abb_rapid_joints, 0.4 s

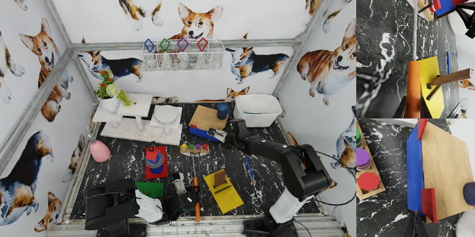R joints 16 98 53 0 -10 -53, 416 -153 81, 62 36 -70, 78 -39 49, 0. L joints -75 93 22 35 -28 -83, 163 -12 41, 64 -57 -52, 5 -64 76, 16. Camera -129 67 884, 65 -1 -76, -3 -100 -1
T_ROB_R: MoveAbsJ [16.0,97.8,52.8,0.3,-9.8,-52.7], vmax, fine, tool0;
T_ROB_R: g_MoveTo 0.0;
T_ROB_L: MoveAbsJ [-75.4,92.7,21.6,34.9,-28.4,-83.2], vmax, fine, tool0;
T_ROB_L: g_MoveTo 15.8;

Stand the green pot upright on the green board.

T_ROB_R: MoveAbsJ [18.8,95.4,63.1,-14.5,-16.4,-52.8], vmax, fine, tool0;
T_ROB_R: g_MoveTo 14.7;
T_ROB_L: MoveAbsJ [-81.0,91.3,21.2,32.6,-33.2,-86.8], vmax, fine, tool0;
T_ROB_L: g_MoveTo 0.0;
